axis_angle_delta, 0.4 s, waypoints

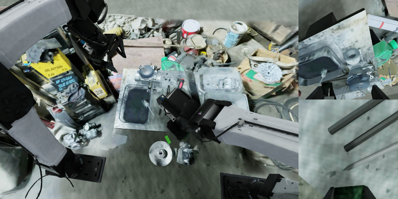R 191 -47 14, 16 19 -97, 75 -66 0, 37. L 371 185 131, -2 -38 -93, 93 -35 12, 65. Camera 57 3 562, 38 11 -92, 12 -99 -7

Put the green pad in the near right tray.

right position: 0.6 -1.6 6.6; rotation: -0.15 0.10 -0.98 2.6; gripper: 0.0
left position: 0.0 0.0 0.0; gripper: 6.5
